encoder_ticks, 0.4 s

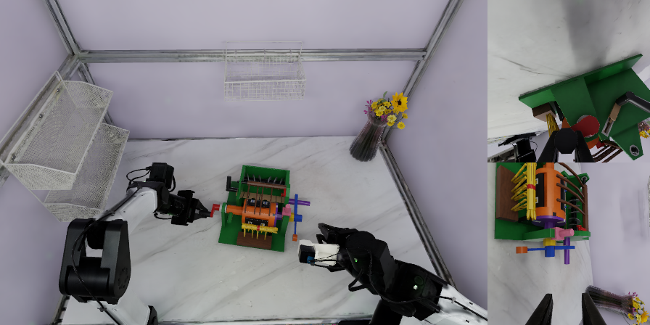R joints 51 35 32 -28 25 -57, 207 -154 200, 80 34 -48, 55 -11 83, 26. L joints -4 96 60 -37 38 -83, 332 174 92, 18 -64 -75, 91 -17 37, 16. Camera -116 60 878, 64 -2 -77, -2 -100 0
2631,2443,2411,1726,2327,1400,26,2003,3136,2729,1628,2479,1109,16

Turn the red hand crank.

2631,2443,2411,1726,2327,1400,26,2007,3119,2753,1633,2499,1114,0
